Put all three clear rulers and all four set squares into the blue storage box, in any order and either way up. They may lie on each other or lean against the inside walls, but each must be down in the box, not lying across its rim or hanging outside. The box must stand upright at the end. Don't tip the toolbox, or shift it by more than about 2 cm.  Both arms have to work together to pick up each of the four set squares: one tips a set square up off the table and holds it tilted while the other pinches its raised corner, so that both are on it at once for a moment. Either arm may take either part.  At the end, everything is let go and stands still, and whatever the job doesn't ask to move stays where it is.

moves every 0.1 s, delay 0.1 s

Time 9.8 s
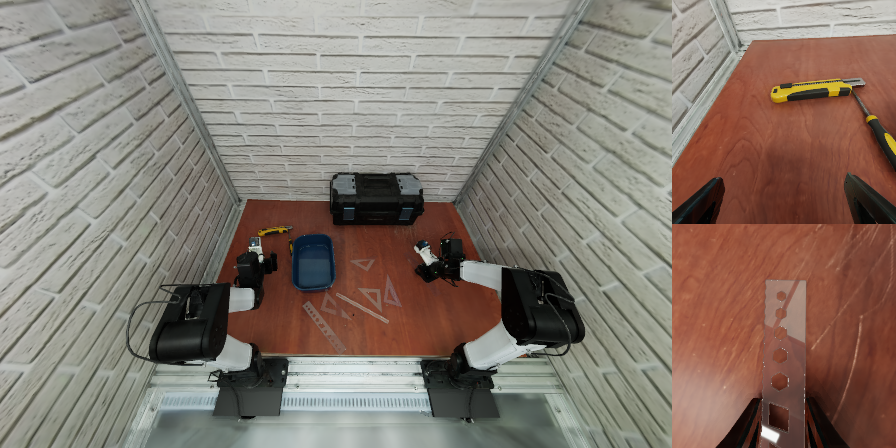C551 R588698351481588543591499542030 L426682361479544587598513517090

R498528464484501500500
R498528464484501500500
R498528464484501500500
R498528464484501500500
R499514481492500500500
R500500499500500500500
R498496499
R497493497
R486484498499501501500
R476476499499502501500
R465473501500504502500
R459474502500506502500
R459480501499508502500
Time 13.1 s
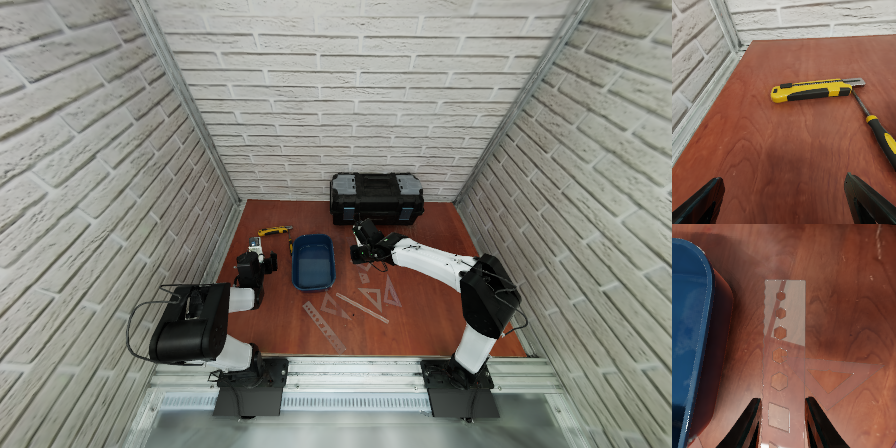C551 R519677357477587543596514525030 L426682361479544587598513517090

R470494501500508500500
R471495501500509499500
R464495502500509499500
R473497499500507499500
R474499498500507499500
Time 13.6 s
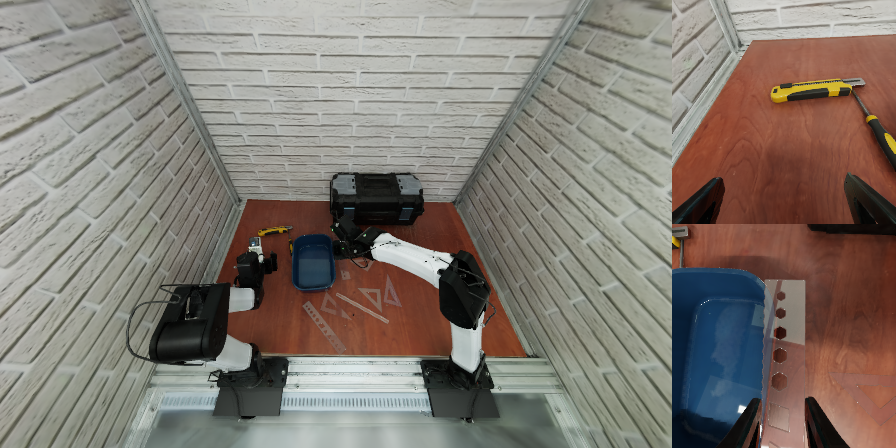C551 R503673359476587543596517520030 L426682361479544587598513517090

R473499499499508499500
R467499502500509499500
R466501500500508499500
R473504497500507498500
R480505498500507498500
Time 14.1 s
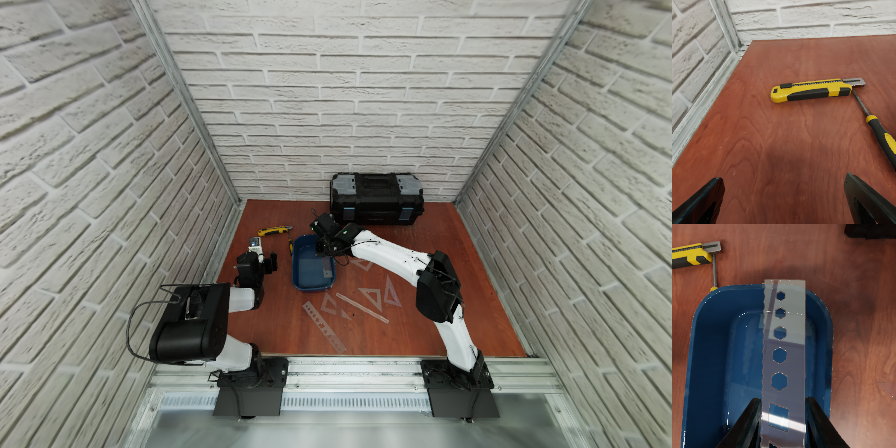C551 R489671360475586544597520515030 L426682361479544587598513517090

R486506499500507497500
R490507499500506497500
R491508498501505497500
R493509497501505497500
R493508498501504497500
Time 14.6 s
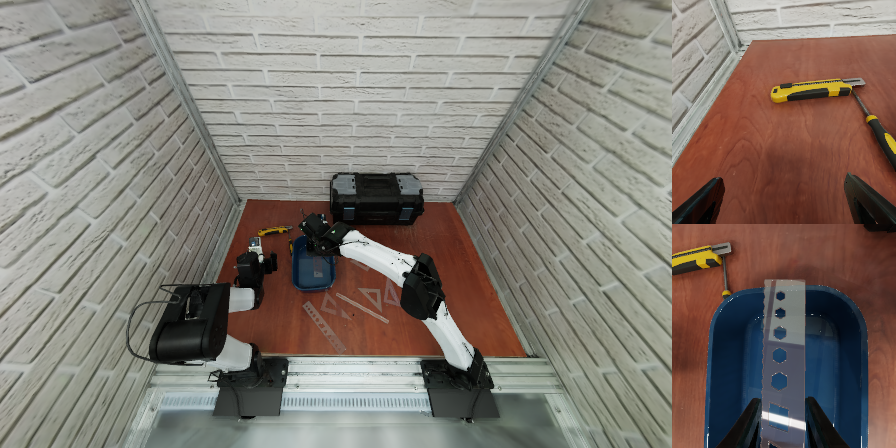C551 R482672360476587543597521511030 L426682361479544587598513517090

R493507498502504498500
R495508499502504498500
R497510498502503498500
R497509499502503498500
R498507499502503498500
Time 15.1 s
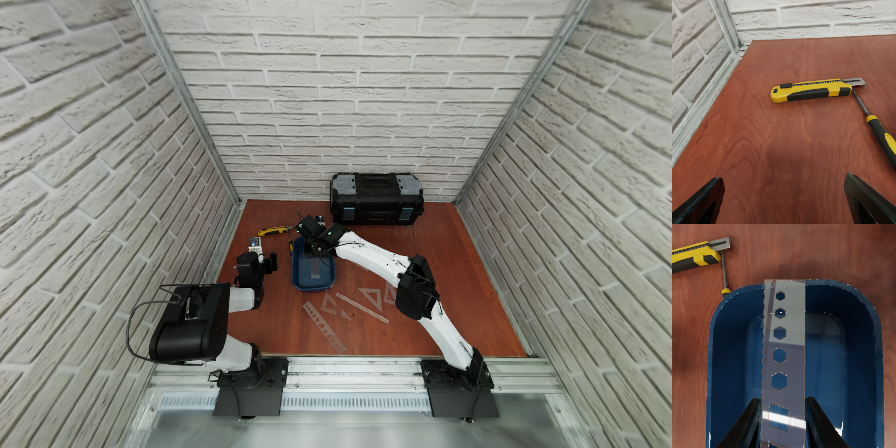C551 R480674360477587543597521510030 L426682361479544587598513517090

R498506499503503498500
R498505499503502498500
R498504499503502498500
R498504499503502498500
R498504499503502498500
R498504499503502498500
R498504499503502498500
R498504499503502498500
R497504499502502499500
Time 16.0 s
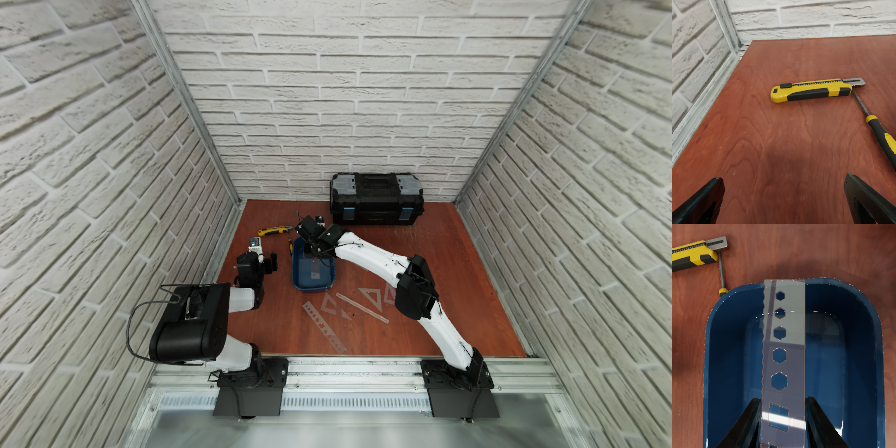C551 R480675360478587543598520509030 L426682361479544587598513517090

R498504500
R500503501
R501501502
R501501502
R501501502
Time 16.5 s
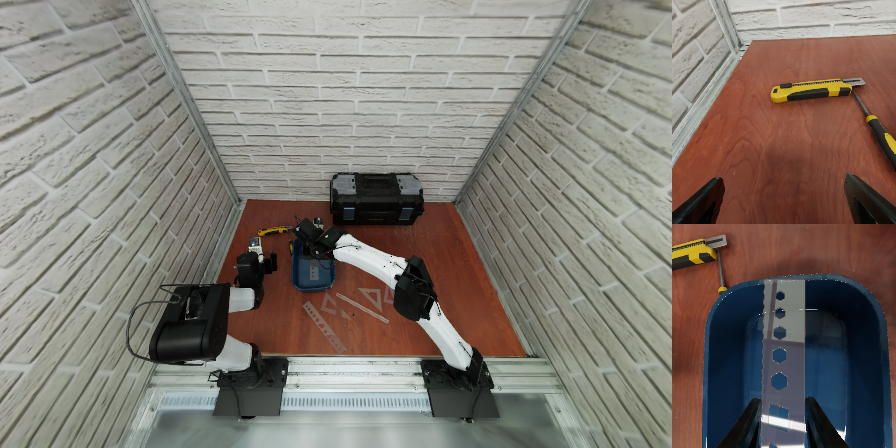C551 R480676359479587545598519508030 L426682361479544587598513517090

R501501501
R501501501
R501501501
R501501501
R501501501
R501501501
R501501501
R501501501
R501502501
R501502500
R501502500
R502502500
R502501500
R502501500
hold
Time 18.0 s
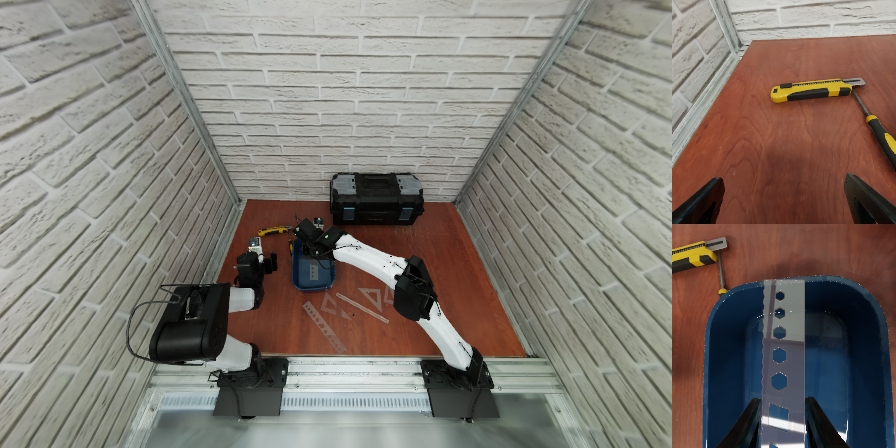C551 R480676360479587545598519508030 L426682361479544587598513517090

hold
R500501499
R499501497
R497503496
R496505494500499499500
R496504494
R496506495
R498508497
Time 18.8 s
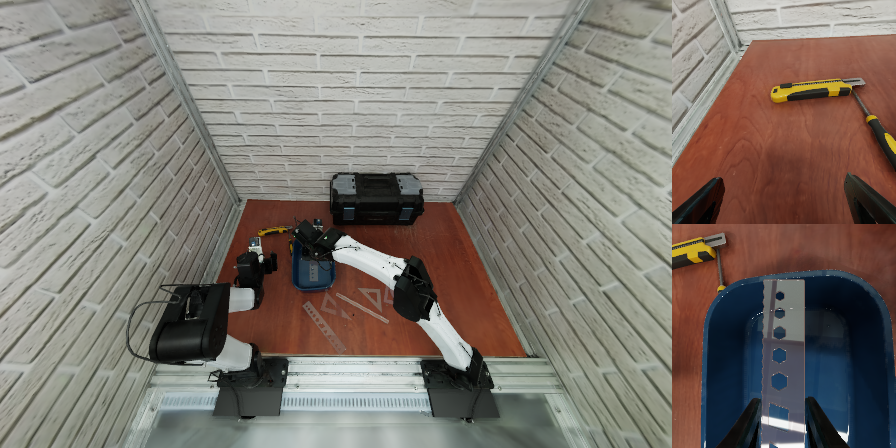C551 R479677359480587545598519508030 L426682361479544587598513517090

R499509498
R499510499
R498509499
R498508500
R498508499
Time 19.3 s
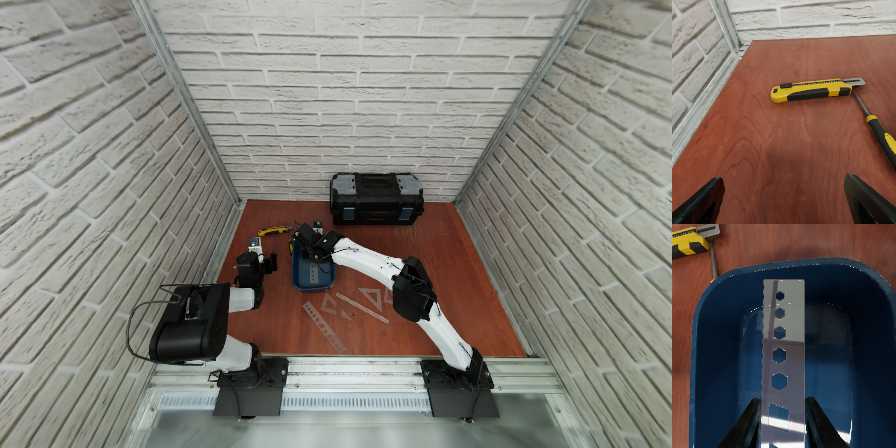C551 R479680358480587545598518508030 L426682361479544587598513517090

R497508500
R498507500
R498508500
R498510499
R498509499
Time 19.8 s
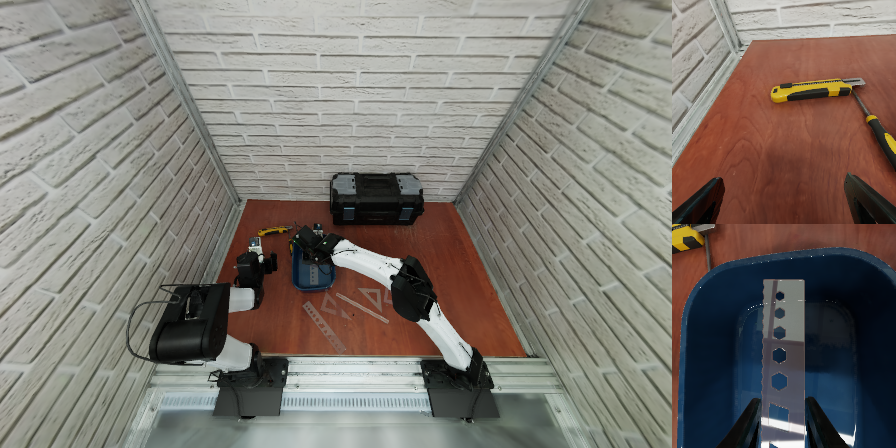C551 R479683358480587545598518508030 L426682361479544587598513517090

R498510499
R498511499
R498511499
R498511499
R498511500
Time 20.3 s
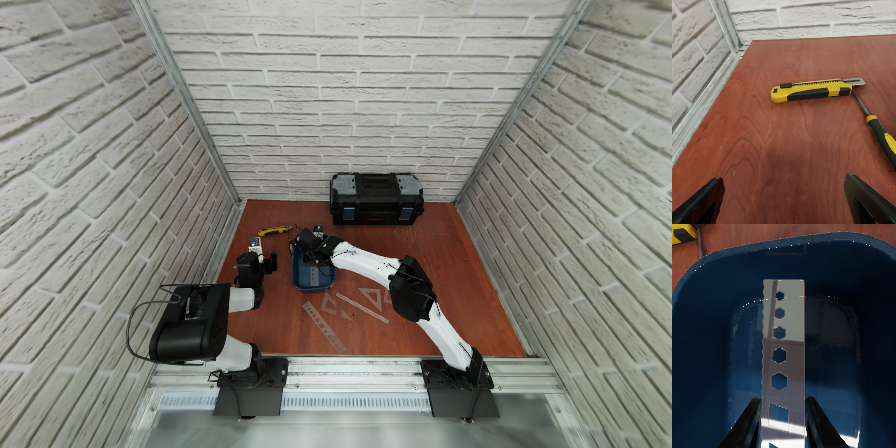C551 R479686358480587545598518508030 L426682361479544587598513517090

R499511499
R499511499
R499512499
R498511499
R498511499
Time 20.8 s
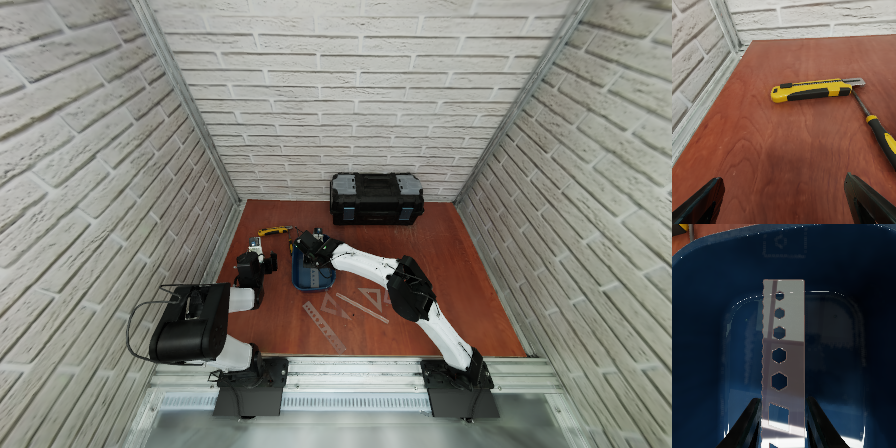C551 R479689358480587545598518508030 L426682361479544587598513517090

R499512499
R499511499
R499511499
R498511500
R498511500
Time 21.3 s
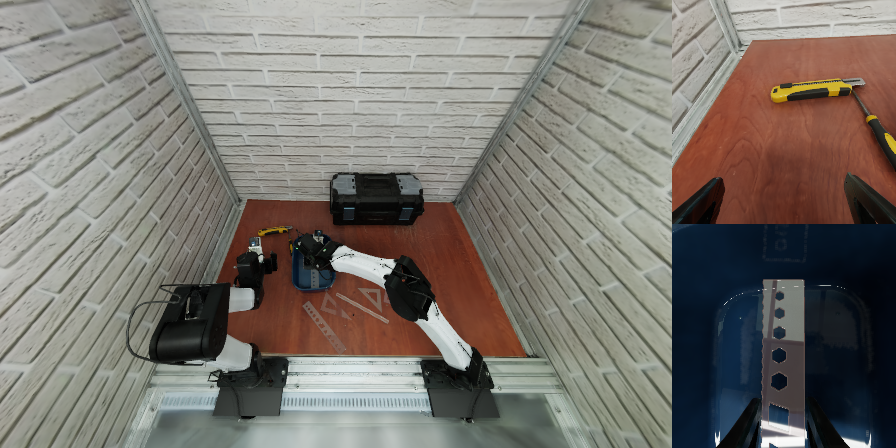C551 R479692358480587545598518508030 L426682361479544587598513517090

R499512499
R500512499
R500511499
R499511500
R499511500
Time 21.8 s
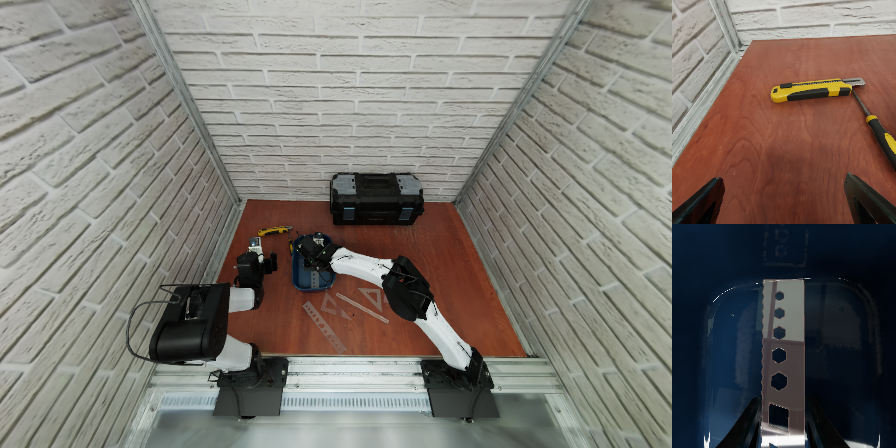C551 R479696358480587545598518508030 L426682361479544587598513517090

R499512499
R500514498
R501516498
R501518497
R500500500500500500500
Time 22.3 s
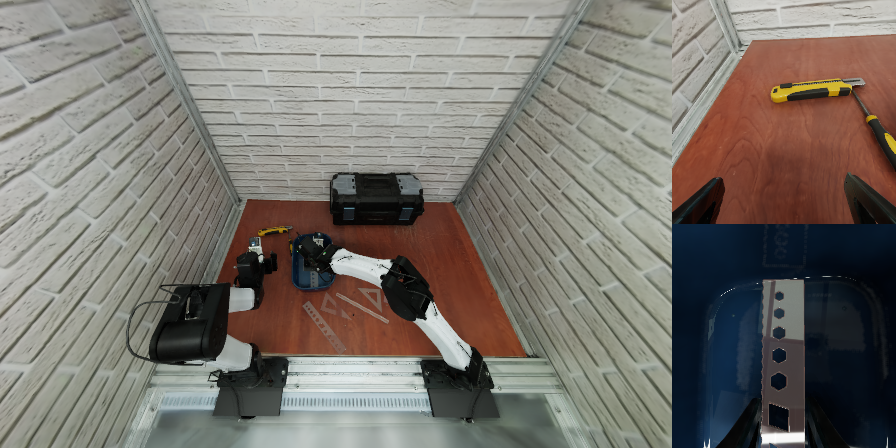C551 R478696359478586547598520508030 L426682361479544587598513517090

R500500500
hold
hold
R500501500500500500518 L502498498499499499465
R500501500500500500518 L505496496499499499465
R501500499499500499512 L511491491497497497481
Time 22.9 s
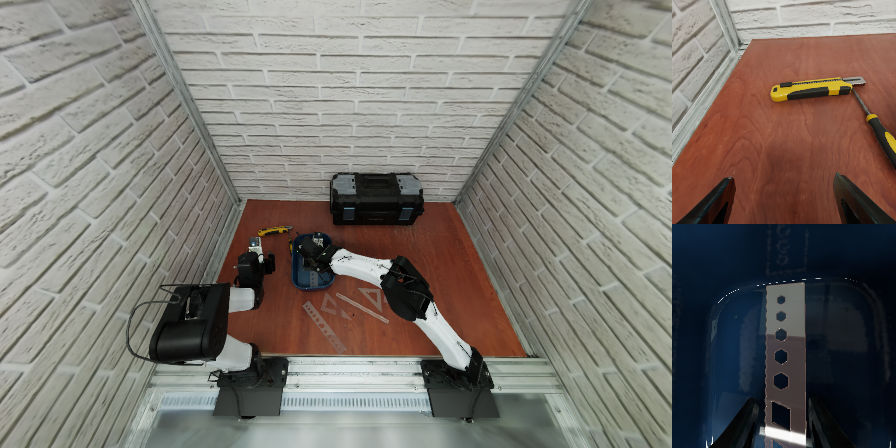C551 R478696359477585548597521509041 L426683360479545587598513517065

R504500498 L516484487497496496500
R504490498 L520481480495494494500
R504480498498500498500 L521483476492491493500
R504465499498500498500 L521488473490490492500
R503451500498500499500 L520491473489489492500
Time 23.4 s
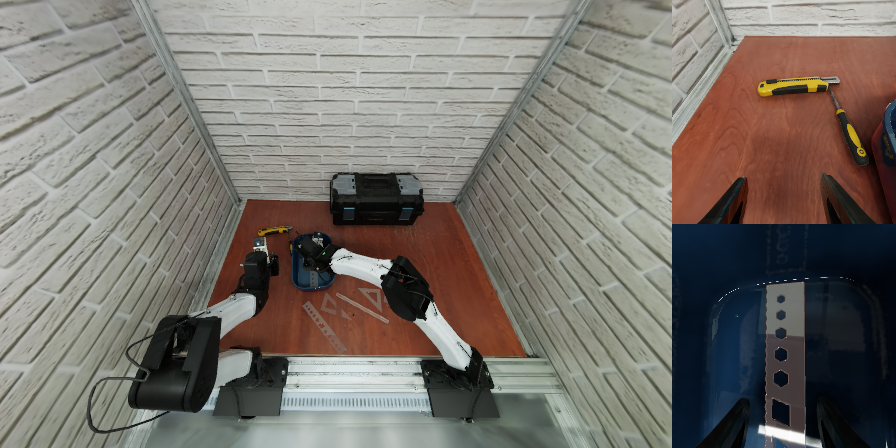C551 R478695359479586547598520508047 L436676355481549585598509517055

R502451501 L513497476490489494500
R512452501498501499500 L513499474489488494500
R524454501497503498500 L516497471489487493500
R525458501498503499500 L514494475492489494500
R532454505499505501500 L514493475493488494500
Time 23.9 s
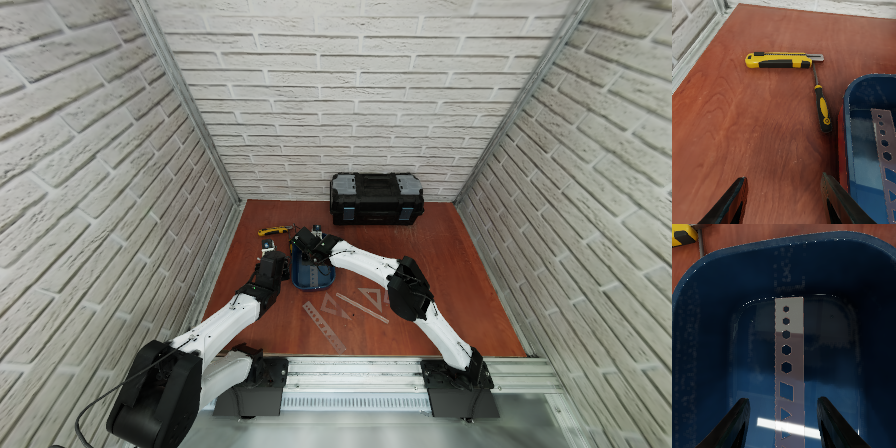C551 R480685359482588544598516508047 L446674346480561577597503523055

R538454509500507503500 L513497473492487494500
R544460509499509503500 L517497471491487494500
R548469508499509502500 L519497470491487493500
R548475508498509502500 L518499469490486493500
R548478507498509502500 L519502467489485494500
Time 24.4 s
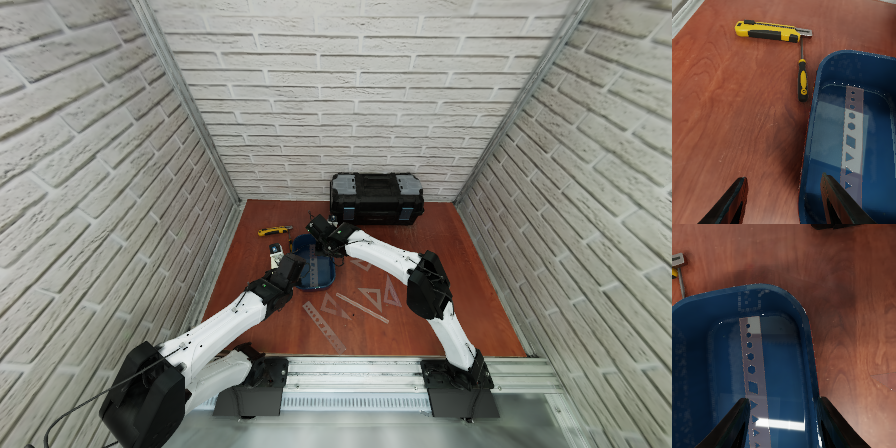C551 R494675362487588545599516498047 L457673337480570569595496531055

R534478506500507503500 L510503473491487496500
R533477506500507504500 L511502472492486496500
R534476506500507504500 L513502470491486496500
R541476507500508504500 L522501468490486495500
R532477506501506504500 L515499474493488496500
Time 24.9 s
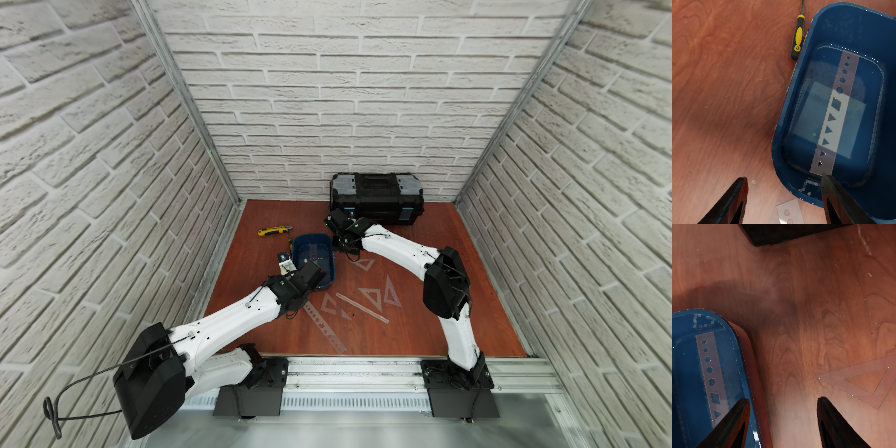C551 R510673365493590543598514487047 L468674327480579558591493541055

R535477507501507504500 L513503473492487495500
R535478506500507504500 L515507470490488495500
R541479506500508504500 L523509466489488494500
R533479504500506504500 L517507473491490495500
R536479505500506503500 L514511474491489495500
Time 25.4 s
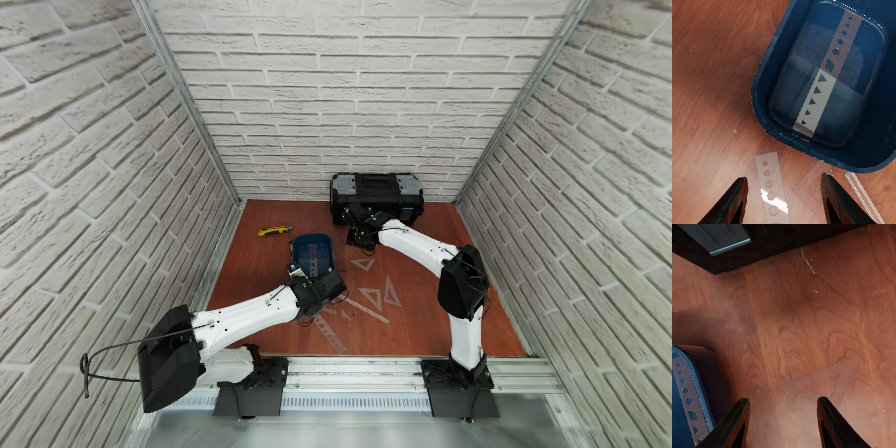C551 R525671368498590543596514476047 L478677318482586549586489550055

R536479504500506503500 L514516474491490495500
R542481503499507503500 L519521472490490495500
R535482501499505502500 L516516477492492496500
R533482500499505502500 L513515482493492496500
R528483499499503502500 L511514486495493496500
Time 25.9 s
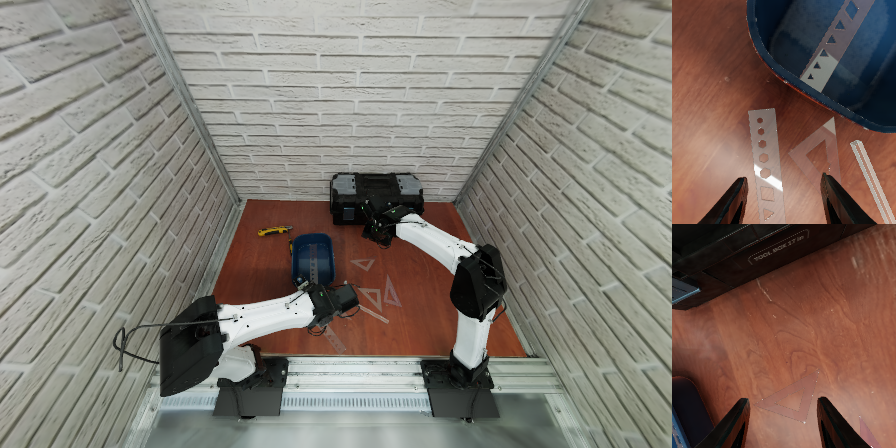C551 R540668372502590543592515465047 L485684309484591539580489559055

R527485497498503502500 L511515486495494497500
R524485496 L508514487495495498500
R522485497499502501500 L505513488496496499500
R514486495 L500509490497497501500
R510486495 L497508491497498502500
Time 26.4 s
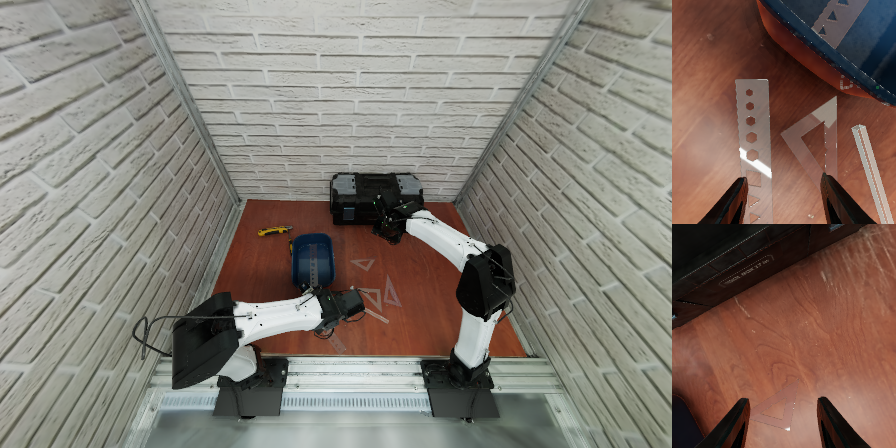C551 R549667374505591541590514459047 L491688306489593535576486563055

R510486495500499502500 L495509491497498503500
R513485496 L494509491496498503500
R514485496500500502500 L493510490496499504500
R513485496 L493509491496499504500
R510485495500500501500 L493509491497499504500
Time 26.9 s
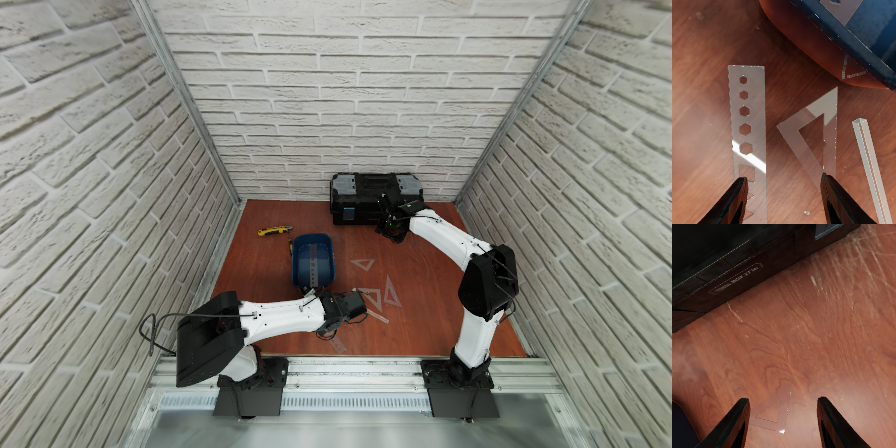C551 R552666374505591541589514457047 L493690305490594533575485565055

R508486495 L492507492497499504500
R506486495 L491506492497499505500
R505485495 L490505493497499505500
R505485495 L490504493497500505500
R504485496 L490504493498500505500
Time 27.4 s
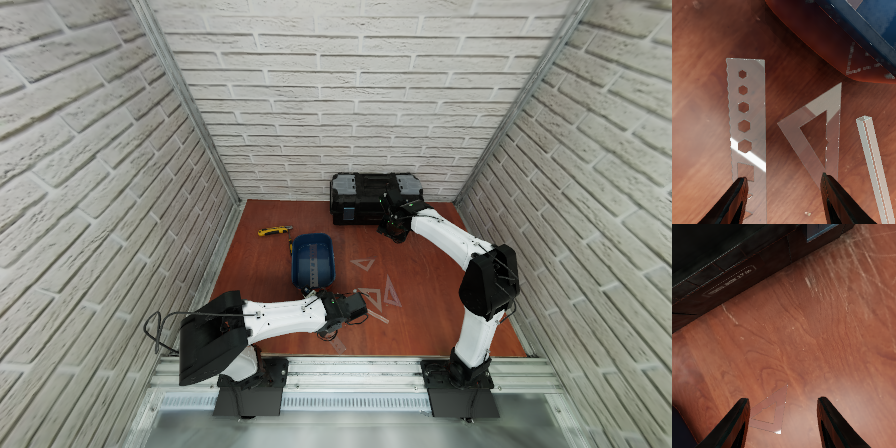C551 R553666374506591540589513456047 L493691305491594533574485565055

R504485496 L490503493498500505500
R504485496 L490503494498500505500
R504485496 L489503494498500505500
R504485496 L489503494498500505500
R504485496 L489503494498500505500
R504485496 L489503494498500505500
R504485496 L489503494498500505500
R503486496 L490503495498500505500
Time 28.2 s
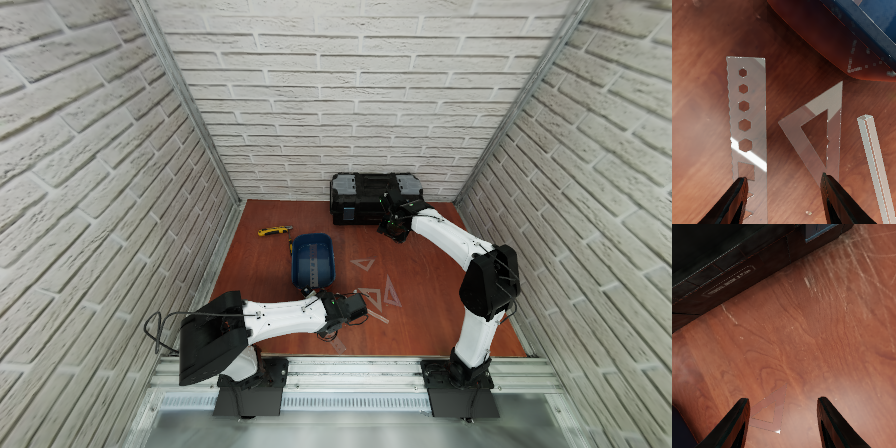C551 R554665374506591540589514456047 L493691304490594532574485565055

R502491497 L492502496498499504500
R500497498 L494501497499499503500
R499502499 L495501498
R499503499 L496501498
R499502500 L496501498
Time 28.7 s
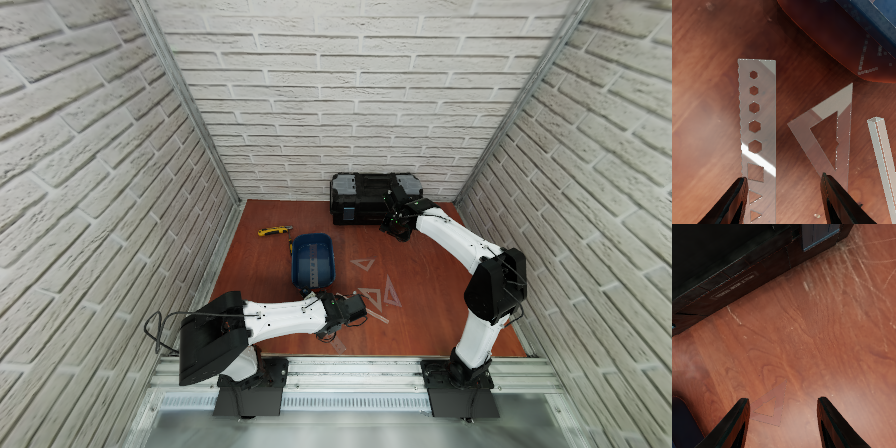C551 R555662373505591542589515457047 L492692303488594531574487566055

R499502500 L496501499
R499502500 L496501499
R499502500 L496501499
R499502500 L496501499
R499502500 L496501499
R499502500 L497501499
R499502500 L498501499
R499502500
R499502500
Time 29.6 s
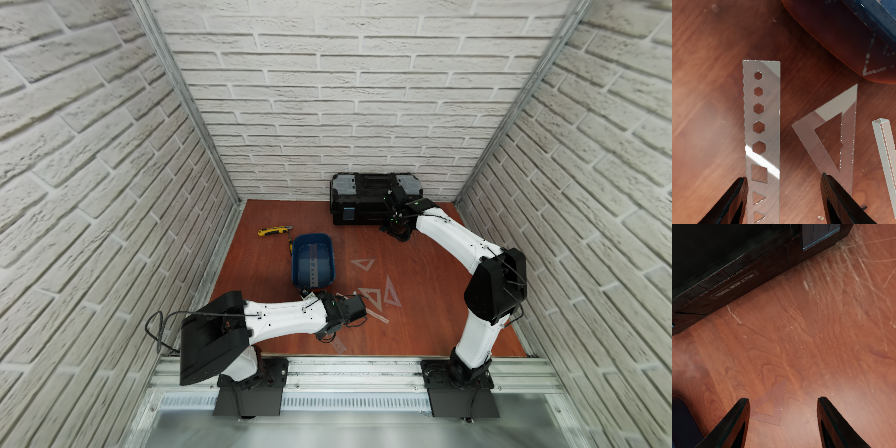C551 R555662373505591541589515457047 L491692303487594531574489566055

R499502500
R499502500
L500501498500501501504
L501502495
L501501495
L501503495499501501500
L499504495499501502500
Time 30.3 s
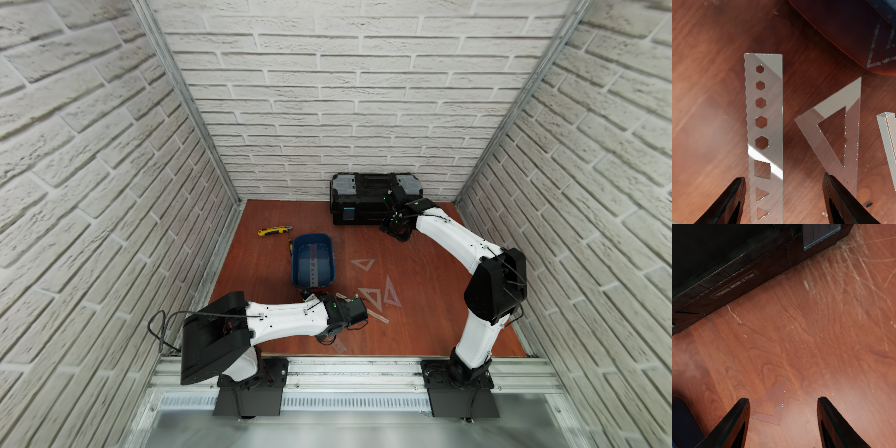C551 R555662373504591541589515457047 L492692301487594531575490565058

L499506494498501503500
L498507495498500503500
L497508497498500504500
L497507498498500503500
L497507498498500503500
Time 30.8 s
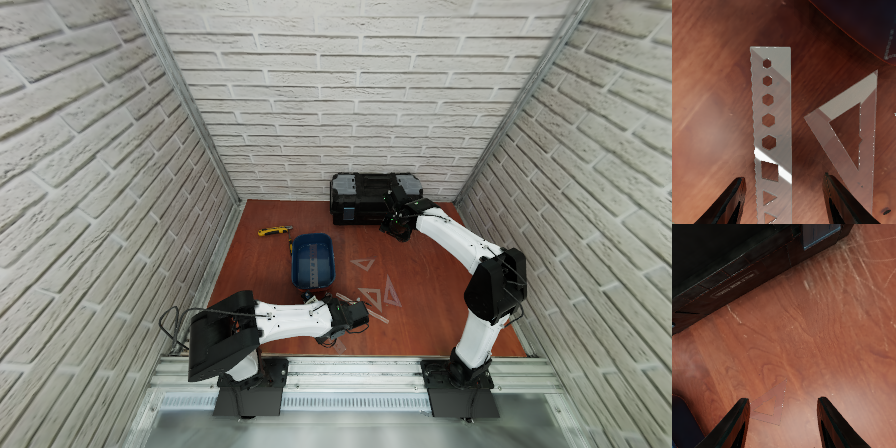C551 R555662373504591541589515457047 L491695300483594529576494564058

L497507498498500503500
L496507498498500504500
L496508498498500504500
L496507498498500504500
L498505498
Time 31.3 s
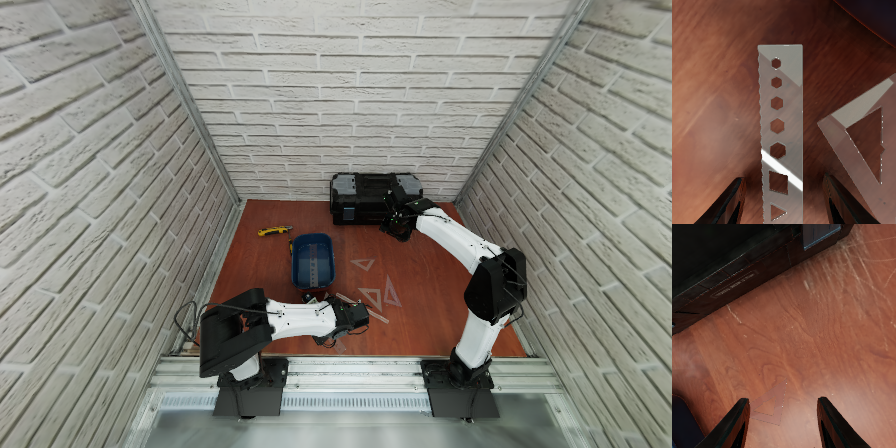C551 R555662373504591541589515457047 L489698299478594527576499564058

L497505498499500503500
L497505498499500503500
L497505499
L500500500500500500500
hold
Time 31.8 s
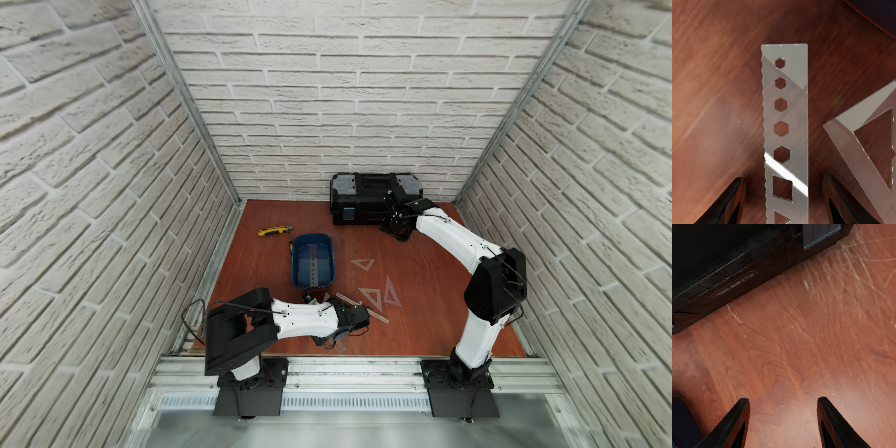C551 R555662373504591541589515457047 L489699299476593528577501564058

L500499500
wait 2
L498502498499500501495
L497504496498500501495
L496507495497500502490
L495509493496500502490
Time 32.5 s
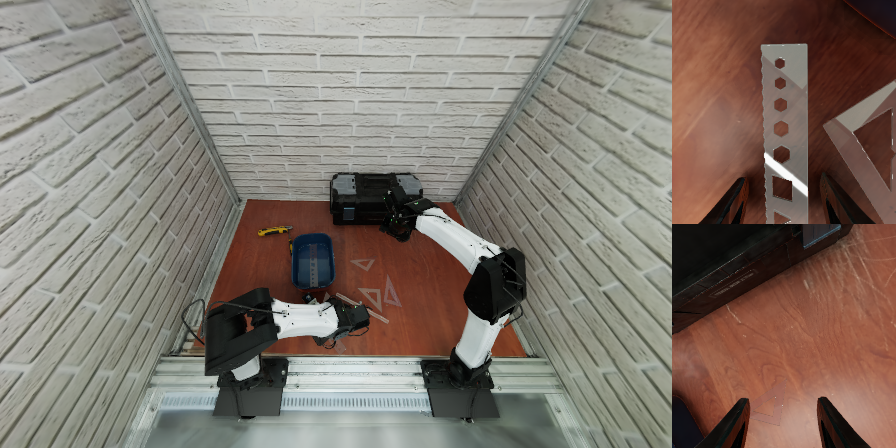C551 R554662373504591541589515457047 L489699299476593528577501564053

L493511491495500503490
L492512490494499503490
L492512490494499503490
L492512490494499503490
L492512490494499503490
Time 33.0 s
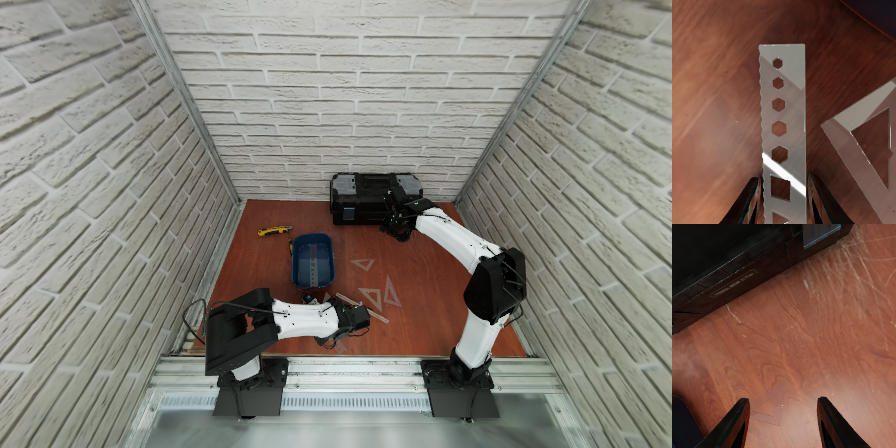C551 R554662373504591541589515457047 L489699299476593529577500564035

L492512490494499503490
L492512491494499503491
L492512491494499503492
L492512491494499503495
L492512491494499503505
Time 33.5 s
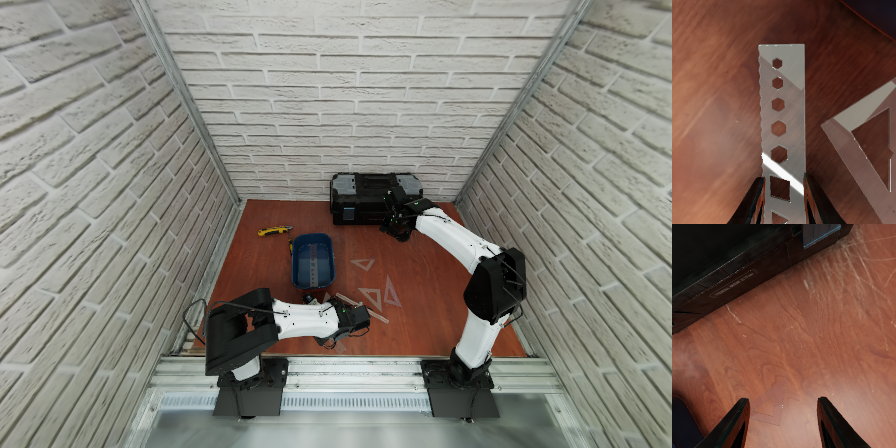C551 R554662373504591541589515457047 L489699299476593529577500564030

L492512491494499503500
L492512491494499503500
L496506495497500501500
L500499500500500500500
L500494500
L500489499
L500475499
L501461499
L505444501
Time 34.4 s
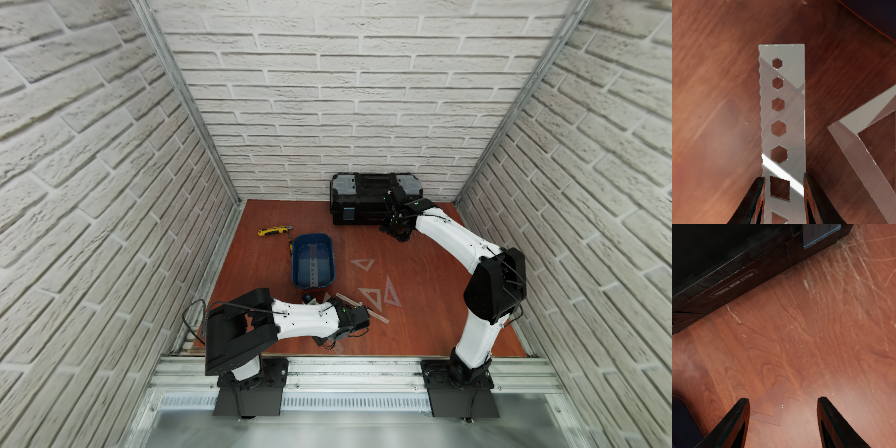C551 R554662373504591541589515457047 L488697299473592528577503564030

L504434501
L498432506500502499500
L492434510499504501500
L486443524498509503500
L482450538498513503500
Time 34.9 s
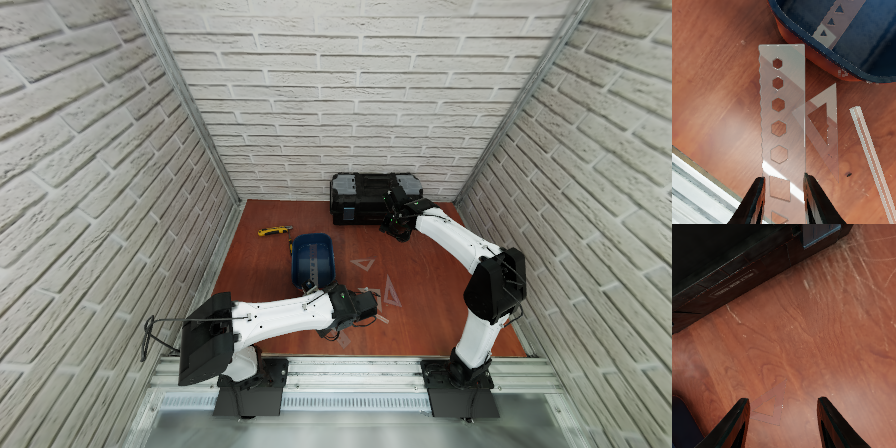C551 R554662373504591541589515457047 L491675302478593530578498563030

L482464545499517503500
L485474546500520502500
L490481546501521501500
L497484536502518499500
L501486539503518497500
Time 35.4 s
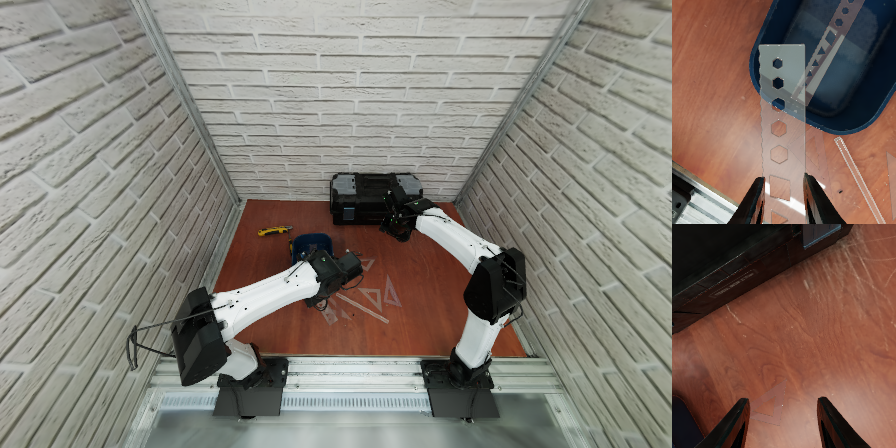C551 R554662373504591541589515457047 L484666317478593528585505552030

L502489543503518497500
L500490551503518496500
L503491544504515496500
L505493544504517496500
L506493546504518496500
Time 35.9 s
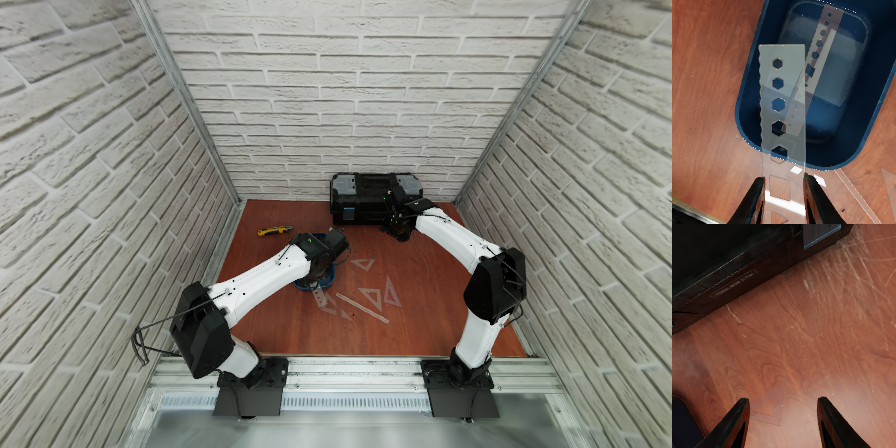C551 R554662373504591541589515457047 L480665330482594529592506538030

L504493554504519495500
L504492547504515495500
L505492547505517495500
L505493548505518496500
L504493545505515496500
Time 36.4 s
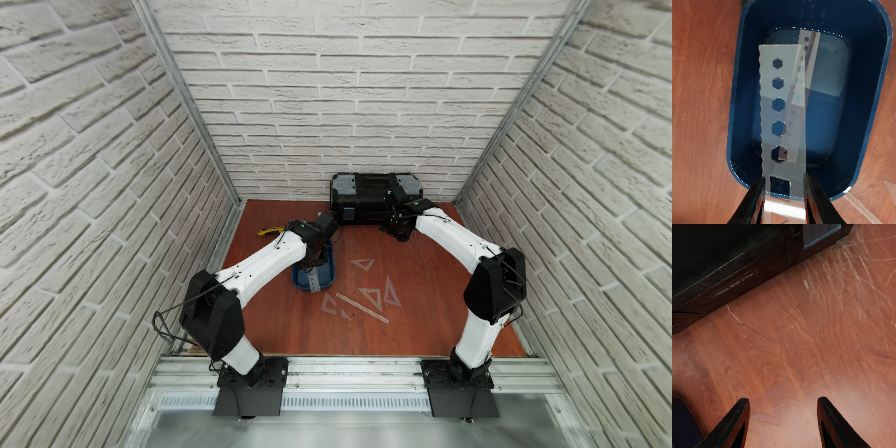C551 R554662373504591541589515457047 L478666343488595529597506523030

L504493540506513496500
L506492533506511496500
L507492526506509495500
L507493522506506495500
L507498518506504496500
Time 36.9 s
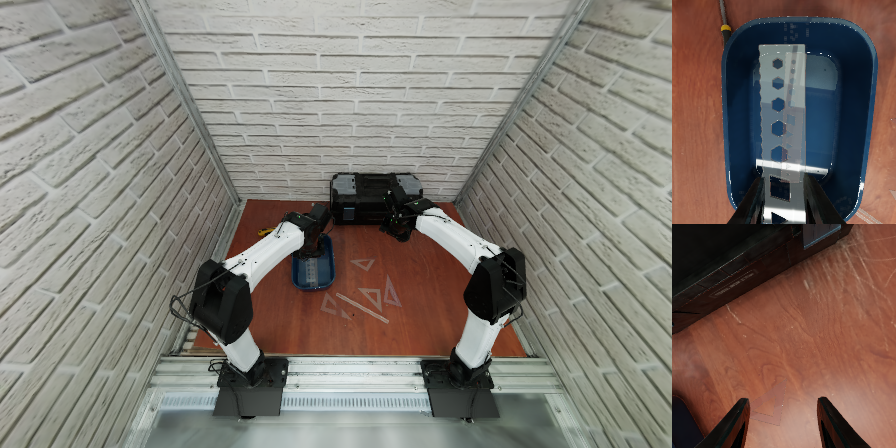C551 R554662373504591541589515457047 L478668351492595529599505511030

L506503517506502496500
L505511515506502496500
L504517513505502497500
L504514512504501497500
L505509515505501496500
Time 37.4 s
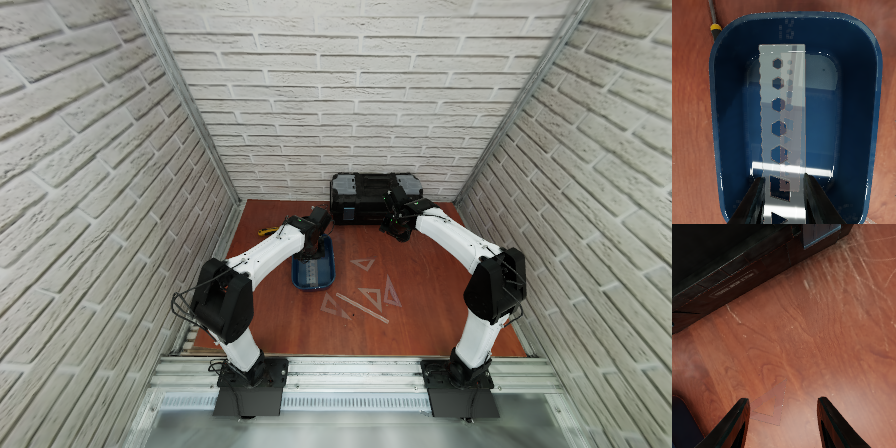C551 R554662373504591541589515457047 L478673352493595530599505510030

L505507515506501496500
L504507514506501496500
L504507513505501497500
L504505514505501497500
L504506514505501497500
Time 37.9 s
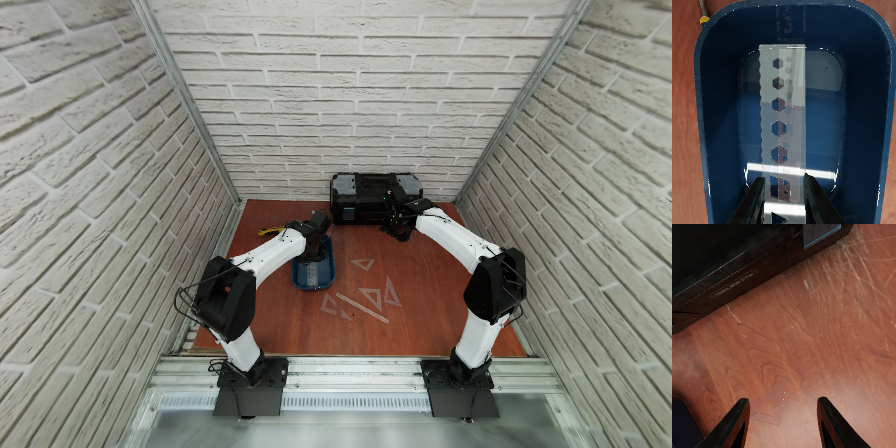C551 R554662373504591541589515457047 L478677352493595531599504510030

L503506512505501497500
L503504512505501497500
L503502512505501497500
L503499513505501497500
L503498512504501497500
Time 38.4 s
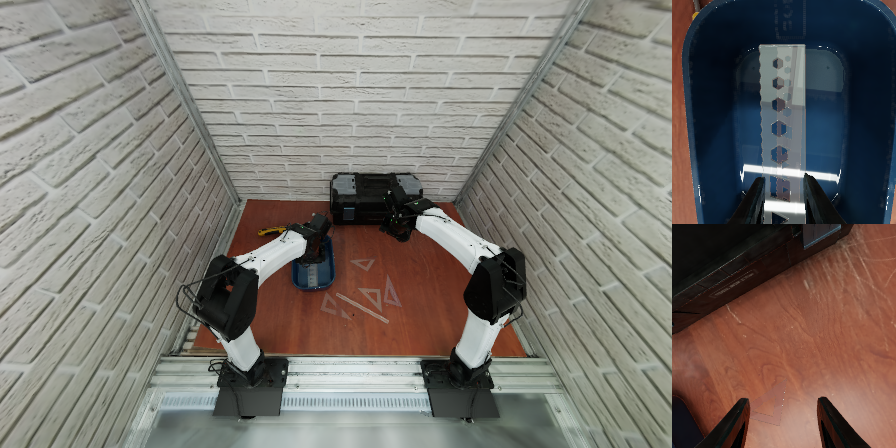C551 R554662373504591541589515457047 L478680352494595531599504510030

L503498512504501497500
L503498512504501497500
L503497512504501497500
L503497512504501497500
L502497511504501497500
L502497512504501497500
L502497512504501497500
L502497512504501497500
L503497511504501497500
L503497511504501497500
L502497510504500498500
L502498509503500498500
